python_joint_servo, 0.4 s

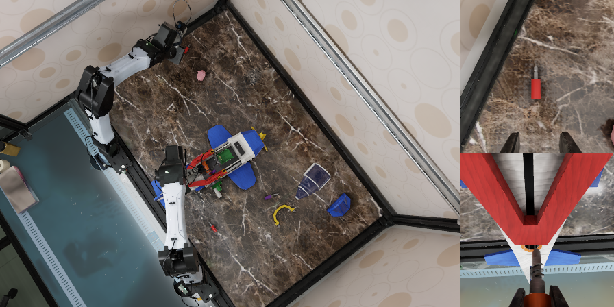R joints 62 111 99 -84 -13 64, 131 8 156, -26 1 -97, -8 -100 1, 20. L joints 18 112 79 -26 -4 -4, 455 465 92, 46 22 -86, 39 -92 -2, 32. Camera 262 -157 1346, 9 12 -99, 81 -59 0
right.servo_j([1.082, 1.929, 1.734, -1.474, -0.220, 1.123])
right.gripper.move(0.020)
left.servo_j([0.311, 1.950, 1.379, -0.458, -0.068, -0.073])
left.gripper.move(0.032)

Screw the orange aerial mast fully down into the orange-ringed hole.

right.servo_j([1.085, 1.930, 1.712, -1.448, -0.210, 1.130])
right.gripper.move(0.000)
left.gripper.move(0.031)
